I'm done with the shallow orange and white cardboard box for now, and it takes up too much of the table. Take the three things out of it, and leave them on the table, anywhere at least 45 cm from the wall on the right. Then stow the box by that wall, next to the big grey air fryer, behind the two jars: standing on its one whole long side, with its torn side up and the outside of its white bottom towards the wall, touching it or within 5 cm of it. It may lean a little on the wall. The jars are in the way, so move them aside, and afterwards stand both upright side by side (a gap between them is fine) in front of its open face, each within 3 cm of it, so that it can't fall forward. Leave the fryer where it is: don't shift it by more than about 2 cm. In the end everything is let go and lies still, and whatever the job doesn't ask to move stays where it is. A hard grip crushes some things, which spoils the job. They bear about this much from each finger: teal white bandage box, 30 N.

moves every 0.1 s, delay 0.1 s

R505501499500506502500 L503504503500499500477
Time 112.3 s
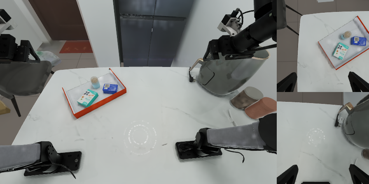C554 R579571340496588548600501508092 L404569328494588547600503506092

R510502497499511504500 L506508507499498500477
R520504494498523509500 L511514513498495499488
R527507491497532513500 L514517520498493499500
R531509488497539516500 L516525527497488499500
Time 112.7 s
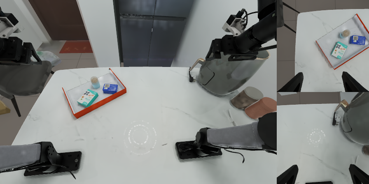C554 R585571340500588547599506490092 L409573330496590543600502506070

R531510486497542517500 L517530531496484499500
R531510485498544518500 L519532534496481499500
R530509485498545519500 L519531536496478499500
R530510485498545520500 L518531536496476499500
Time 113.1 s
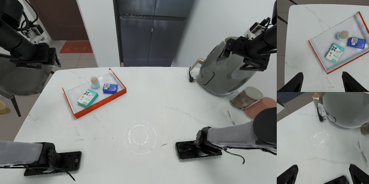C554 R597574337508589544584518448092 L417585339494594534599501516070

R529512486498545520500 L518532535496475498500
R528514486498545521500 L519530535496475498500
R527515486498545521500 L520527535497476499500
R528516486498546521500 L521523537498477499500
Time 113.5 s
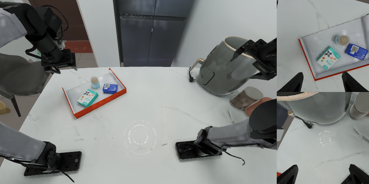C554 R610576335514591539547529417092 L425599348490597522594502535070

R528516486498546521500 L522523536498477499500
R528516487498546521500 L520523533498479499500
R527514487499546520500 L519523530498481500500
R527512489500546519500 L516519524498484500500
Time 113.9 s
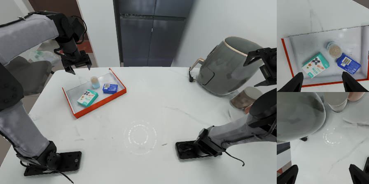C554 R622581332514594531505531405092 L432608357489598516587502549070

R528511490501547518500 L514516521498487501500
R529512492500547518500 L509511514499490502500
R530515494500547519500 L507508510499492502500
R532518498500548518500 L503503505499494502500
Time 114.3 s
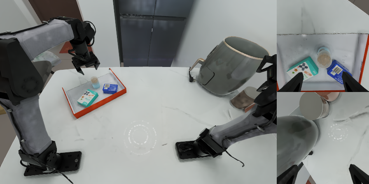C554 R635586329513596525457528414092 L438614364489599513582502557070

R532520500499548518500 L500499504500496503500
R536526509498548517500 L498498501499497503500
R541532516497548516500 L498499499499498503500
R540538522497539513500 L498499499499498503500
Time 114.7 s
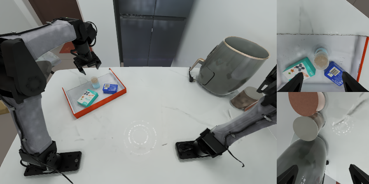C554 R652596331507598517417515447092 L439615366489599513580501560070

R537540524497530509500 L498500498498498503500
R529532519499519505500 L498500498498499503500
R522523514500511502500 L498500496498499503500
R512511508500506500500 L498501494498500502500
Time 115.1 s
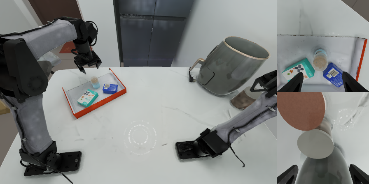C554 R662609337503599514406508467092 L439615366487598513579502561070

R506504504500504500500 L498500495
R503501501 L498500497
L499500497
hold
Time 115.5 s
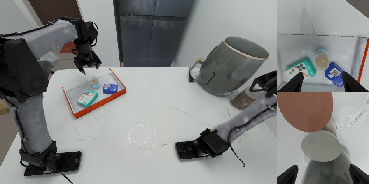C554 R664609338505599515405509469092 L438615366486598512579503561070

hold
R499502498
R497502497
R497502497
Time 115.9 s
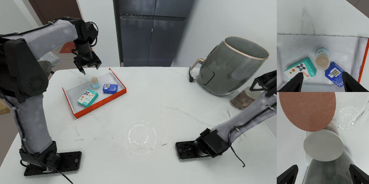C554 R665609339505599515405510470092 L438615365486598512579504561070

R496501497
R497500497
R497500497
R498500497
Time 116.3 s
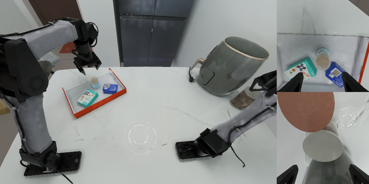C554 R665609339504599515405509470092 L438615365486598512579504561070

R498501498 L500498501
L500498501
L500498501
L500498501
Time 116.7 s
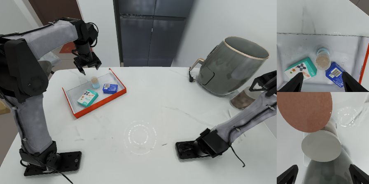C554 R664609338504599514405508470092 L438615365486598511579504561070

R503503498500500499500 L502503501499509499500
R506506498501499498500 L504508501497518498500
R508509497 L504515499494529497500
R510510497501500497500 L506519499493537495500
R511510499502499496500 L507523500491542493500
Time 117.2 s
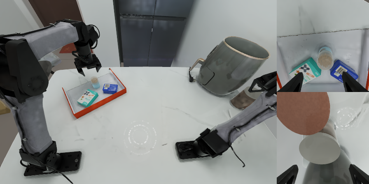C554 R664611337502599513405506471092 L438618363486599508588509546070

R510511501502499495500 L506525502491543493500
R510511502502499495500 L506526504491539493500
R510510502503499495500 L507531504491535493500
R510508503503499495500 L508530506492527494500
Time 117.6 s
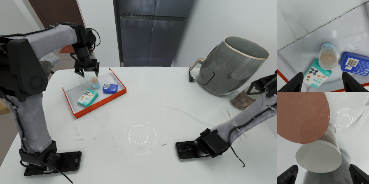C554 R664616337502599513404505471092 L437622362491600503599509509070

R510508502503499495500 L507525508495520494500
R510507503503498495500 L507523511498514494500
R508510502503498496500 L507523513500509494500
R505512500502498497500 L507528513501505494500
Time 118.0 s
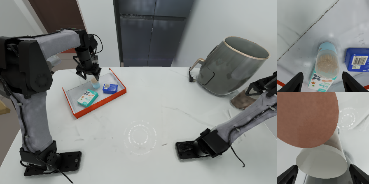C554 R666618338504599514404508471092 L438628362492600498599508489070

R504514499 L507534511501502494500
R507509501502498496500 L506538507499501495500
R508508502502498496500 L506538507499500495500
R507507501502498496500 L506532506499500495500
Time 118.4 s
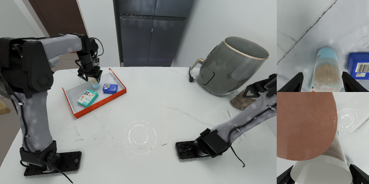C554 R665623337502599513404506471092 L438635363492600498599508486070

R507507500502498497500 L505528504499500495500
R506505500502498497500 L505522504499500495500
R507502501502498497500 L505518505499500495500
R506502501502498497500 L506515505499500495500
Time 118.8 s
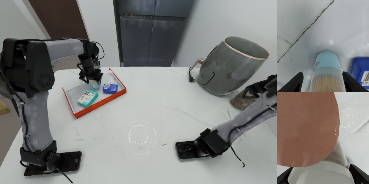C554 R665624337502599513404506472092 L438638362492600498599508486070

R506501501502498497500 L506515505499500495500
R506501501502498497500 L505515504498500495500
R506501501502498497500 L505515504498500495500
R505501501502498497500 L504512503499500496500
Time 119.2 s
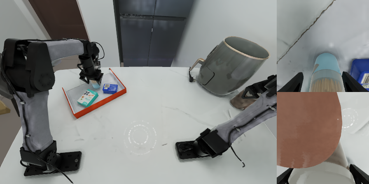C554 R666625337503599513404507471092 L438639363493600498599506486070

R504500501501499498500 L504505504
R502498501 L503500503
R502496501 L502499501
R501497501
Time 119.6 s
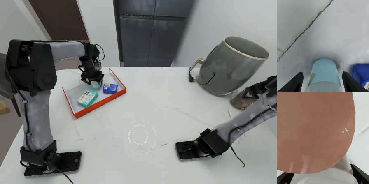C554 R667625337504599514405508470092 L439642364496600497599503486070

R501497501
R501497501
R501497501
R501497501
R501497501
R501497501
R501497501501500499495 L500499499499500500495
R500497500500500499495 L499499500500500500495
R500498500500500499492 L500499500500500500492
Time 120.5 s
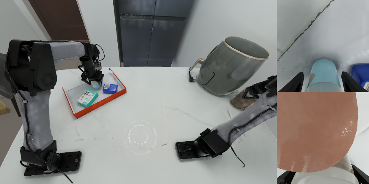C554 R667625337504599514405509470089 L439642364497600497599503486066

R500498500500500499492 L500499500500500500492
R500498500500500500492 L500499500500500500492
R500498500500500500495 L500499500500500500492
R500498500500500499495 L500499500500500500492
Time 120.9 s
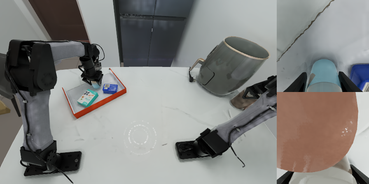C554 R667625337504599514405509470085 L439642364497600497599503486054

R500498500500500499506 L500499500500500500492
L500499500500500500492
L500499500500500500492
L500499500500500500492
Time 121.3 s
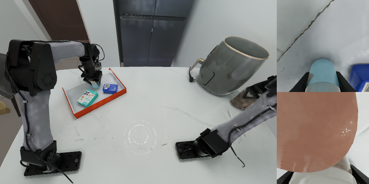C554 R667625337504599514405509470085 L439642364497600497599503486045

L500499500500500500495
L500499500500500500495
R497489499 L500487500500500500506
R494480498 L500475500
